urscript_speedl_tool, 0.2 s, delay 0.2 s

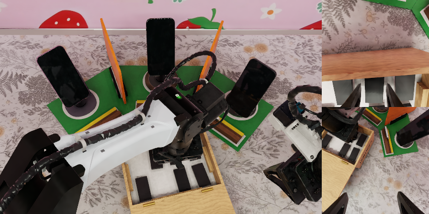R 217 545 226, -36 83 43, 77 0 64, 76. L 28 698 311, -1 98 18, 99 -1 14, 38. Camera 759, 0 85 53, 100 0 0

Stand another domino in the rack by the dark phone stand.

speedl(in_tool([0.000, 0.000, 0.000, 0.00, 0.00, 0.00]), a=5) # right
rq_move(51) # right
speedl(in_tool([0.001, 0.000, 0.003, 0.00, 0.00, 0.00]), a=5) # left
rq_move(156) # left
